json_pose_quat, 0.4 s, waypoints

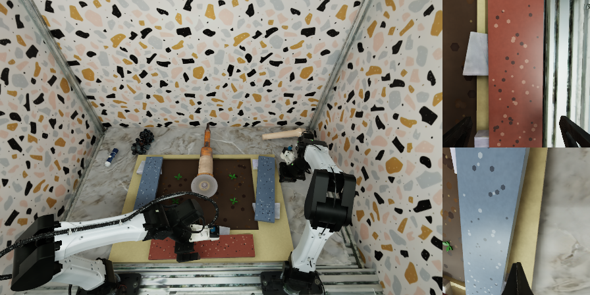R 362 -327 91, 10 30 -95, 0 -95 -30, 0. L 112 9 101, 0 -41 -91, -100 -1 1, 94. Camera -125 -61 897, 64 -2 -77, -2 -100 1
{"right": {"position": [0.362, -0.327, 0.091], "rotation": [0.152, -0.987, 0.006, -0.050], "gripper": 0.000}, "left": {"position": [0.112, 0.009, 0.101], "rotation": [0.150, 0.697, -0.686, 0.145], "gripper": 0.094}}

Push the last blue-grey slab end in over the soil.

{"right": {"position": [0.417, -0.354, 0.071], "rotation": [0.122, -0.992, 0.012, -0.039]}, "left": {"position": [0.113, 0.009, 0.101], "rotation": [0.148, 0.699, -0.685, 0.144]}}
